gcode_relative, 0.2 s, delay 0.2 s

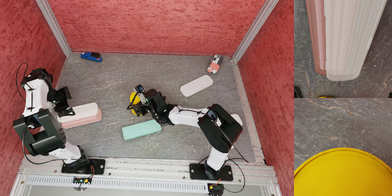R 328 56 88, 57 59 -58, 72 -70 0, 93. L 259 388 131, 14 -23 -96, 91 41 4, 94. Camera -139 2 916, 51 1 -86, 4 -100 1

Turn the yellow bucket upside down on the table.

T1 G91 G1 X0.2 Y-0.5 Z2.6 A0.3 B-0.1 C0.1 S94.6
T2 G91 G1 X0.3 Y0.2 Z0.0 A0.0 B0.0 C0.0 S94.6
